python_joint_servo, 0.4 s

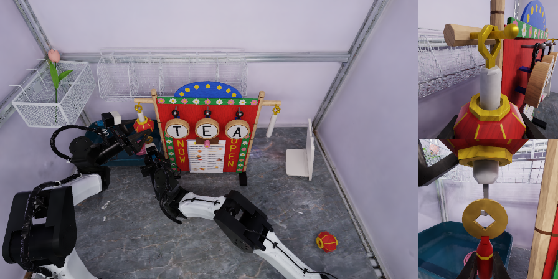R joints 57 151 110 53 34 -7, 465 207 186, 92 35 18, 36 -93 -1, 14. L joints 6 104 57 66 58 -17, 464 210 301, 59 -79 18, -80 -60 0, 60. Camera -57 18 817, 66 -4 -75, -3 -100 2
right.servo_j([0.987, 2.638, 1.928, 0.918, 0.586, -0.117])
right.gripper.move(0.014)
left.servo_j([0.103, 1.815, 0.997, 1.156, 1.006, -0.296])
left.gripper.move(0.060)

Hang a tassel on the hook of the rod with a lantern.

right.servo_j([0.988, 2.637, 1.930, 0.902, 0.595, -0.118])
right.gripper.move(0.036)
left.gripper.move(0.046)
